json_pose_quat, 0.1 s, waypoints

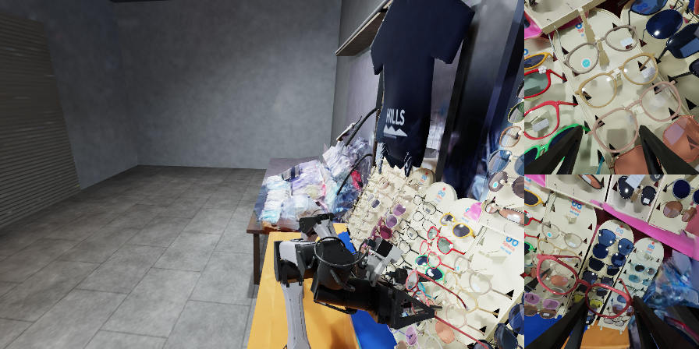R 211 -368 473, 99 -4 -10, 0 -90 44, 60. L 365 -161 333, 94 -26 24, -12 -87 -48, 77. Camera -38 -795 860, -12 95 -30, 99 12 0
{"right": {"position": [0.211, -0.368, 0.473], "rotation": [0.167, 0.724, 0.153, 0.651], "gripper": 0.060}, "left": {"position": [0.365, -0.161, 0.333], "rotation": [0.096, -0.570, 0.236, -0.781], "gripper": 0.077}}

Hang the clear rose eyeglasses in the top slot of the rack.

{"right": {"position": [0.212, -0.368, 0.473], "rotation": [0.163, 0.725, 0.153, 0.651], "gripper": 0.054}, "left": {"position": [0.368, -0.163, 0.329], "rotation": [0.096, -0.574, 0.237, -0.778], "gripper": 0.076}}
